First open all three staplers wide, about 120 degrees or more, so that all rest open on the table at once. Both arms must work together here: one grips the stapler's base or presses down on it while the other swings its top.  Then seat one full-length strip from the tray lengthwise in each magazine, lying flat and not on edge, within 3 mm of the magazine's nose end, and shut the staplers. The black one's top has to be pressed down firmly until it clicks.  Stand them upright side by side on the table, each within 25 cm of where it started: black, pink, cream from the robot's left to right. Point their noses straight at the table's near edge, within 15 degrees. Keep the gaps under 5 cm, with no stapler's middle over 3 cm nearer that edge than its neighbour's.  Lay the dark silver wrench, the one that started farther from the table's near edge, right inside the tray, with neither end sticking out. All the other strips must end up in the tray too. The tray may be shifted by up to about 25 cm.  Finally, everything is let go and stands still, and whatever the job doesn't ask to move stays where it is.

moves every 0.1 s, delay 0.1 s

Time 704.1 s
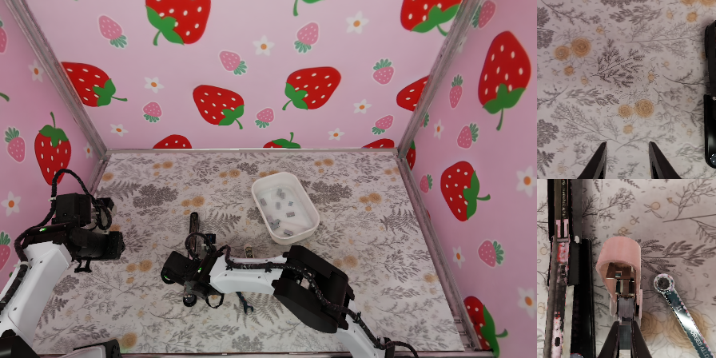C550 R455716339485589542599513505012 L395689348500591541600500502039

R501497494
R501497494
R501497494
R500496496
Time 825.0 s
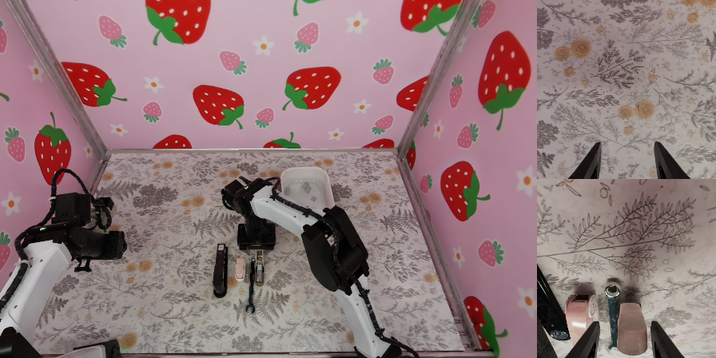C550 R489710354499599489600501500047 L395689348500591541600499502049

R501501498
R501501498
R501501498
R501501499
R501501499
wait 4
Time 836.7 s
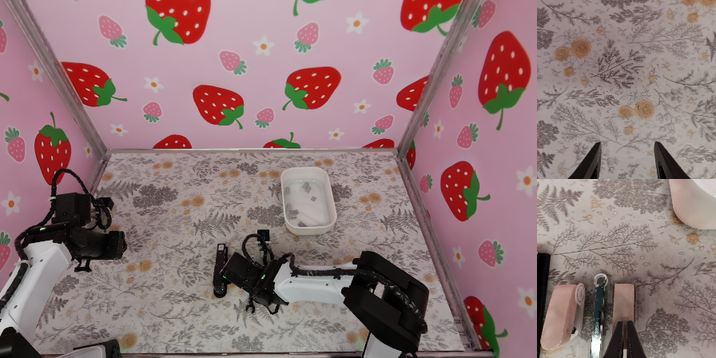C550 R494709343499580561600501501019 L395689348500591541600499502049

R490488479482501501515
R490491474478502500500
R492493479483502500500
R490495480483502500500
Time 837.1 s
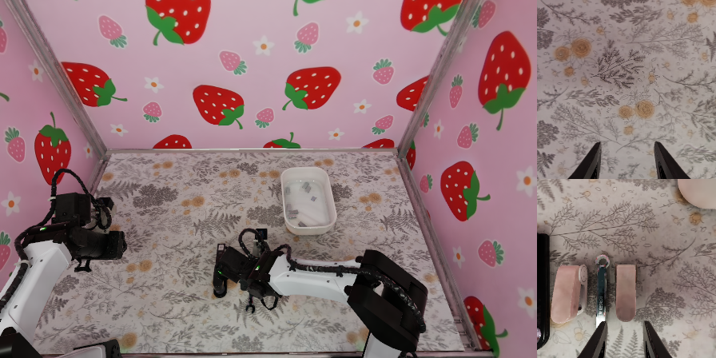C550 R492707338501589545600499499034 L395689348500591541600499502049

R489495481484502500500
R485492486487502502500
R483492491491501503500
R484494494493501503500
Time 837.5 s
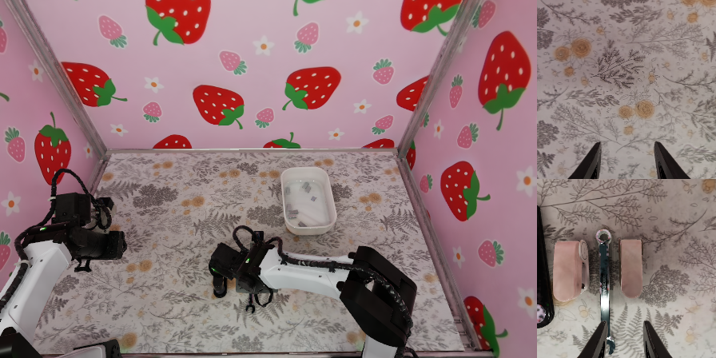C550 R491707334503594533600497498034 L395689348500591541600499502049

R483496496495501503500
R482495498496501504500
R484494500498501504500
R485495500498500504500
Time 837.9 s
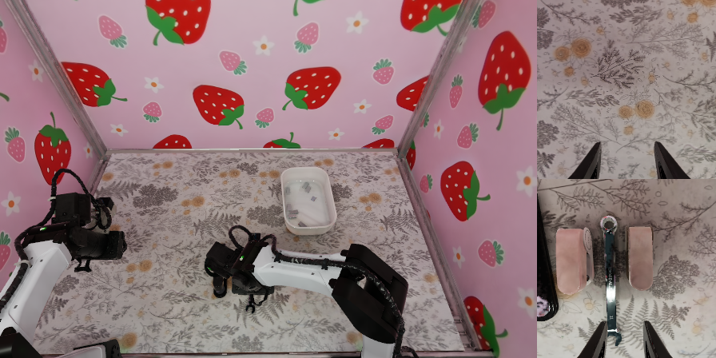C550 R488708332504596527600497497034 L395689348500591541600499502049

R486497500498500503500
R487496500498500503500
R488494501499501504500
R488492502500501504500
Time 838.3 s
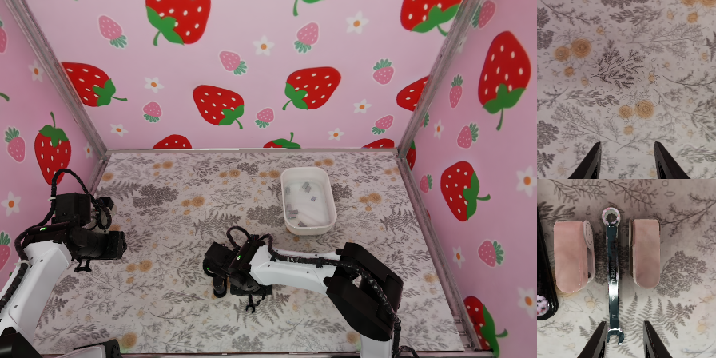C550 R488710331504597523600496498034 L395689348500591541600499502049

R489491503501501504500
R489491504501500504500
R489491504502500504500
R490492503502500503500
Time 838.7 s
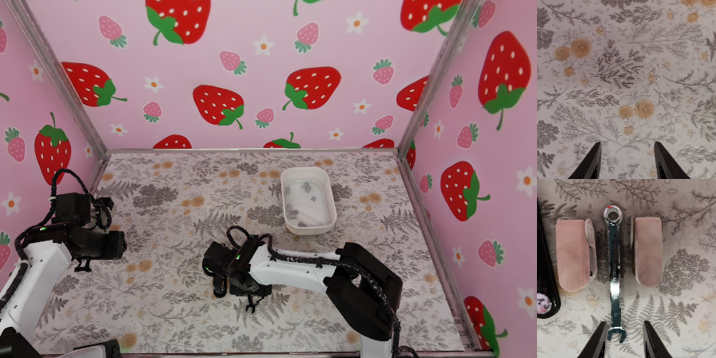C550 R487709331503597523600498497034 L395689348500591541600499502049

R494496502
R497498501
hold
hold
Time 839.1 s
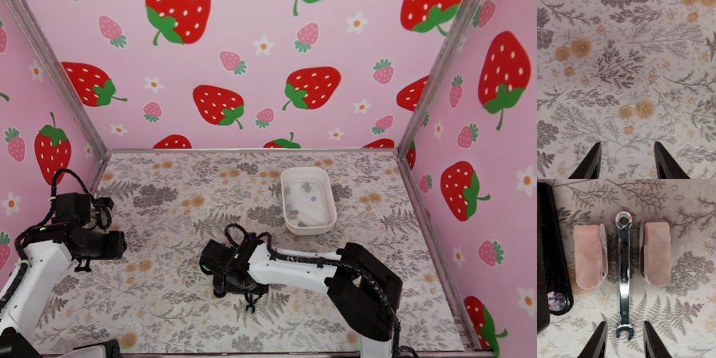C550 R485708331501597524600500497034 L395689348500591541600499502049

hold
R495509503501500502500
R491517504502499504500
R492517504502499504500
R498520500501499501500
R503520497
R505521496499499498500
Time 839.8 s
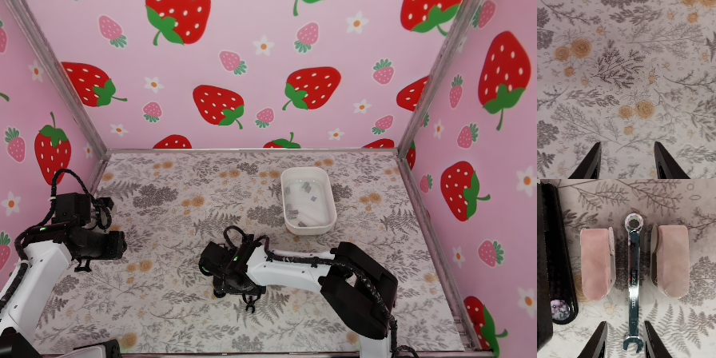C550 R482712332498597526600503497034 L395689348500591541600499502049

R507520496
R505515497
R506513497
R507513497499499498500
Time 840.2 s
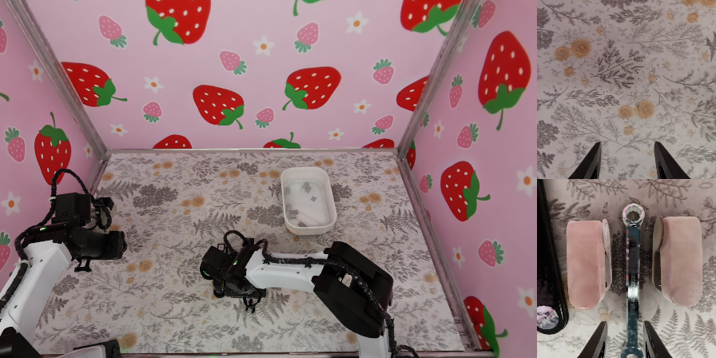C550 R483716332498597525600502497034 L395689348500591541600499502049

R508515496499499497500
R508514496499499497500
R508513496499499497500
R508512496
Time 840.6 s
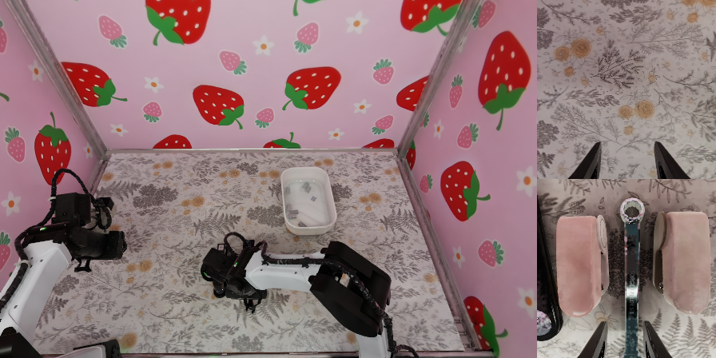C550 R483718332499597525600501497034 L395689348500591541600499502049

R507510496
R507509496
R506508497
R506507497
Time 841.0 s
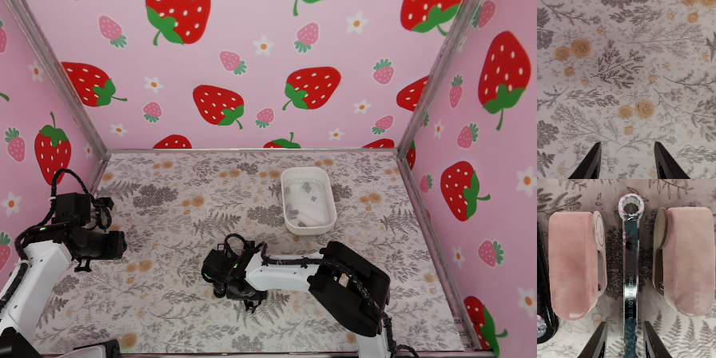C550 R483719331499597525600501498034 L395689348500591541600499502049

R507507497
R507507497
R506506498
R503503499
hold
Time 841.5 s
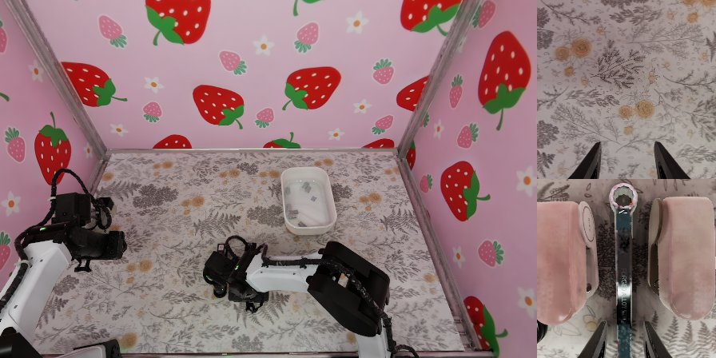C550 R485720331501597524600500498034 L395689348500591541600499502049

hold
hold
hold
R501500500500500500466
